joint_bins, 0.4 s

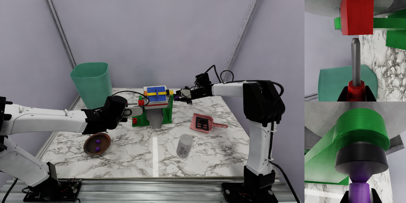R joints 16 119 86 -14 -50 -81, 462 -142 136, 24 85 -47, 80 10 60, 23. L joints -54 85 49 7 -43 64, 334 143 189, 93 -10 -34, -35 -4 -94, 18. Camera -176 7 636, 77 -1 -64, 0 -100 1

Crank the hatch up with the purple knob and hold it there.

128 126 121 135 129 129 49 125 134 134 127 126 126 0
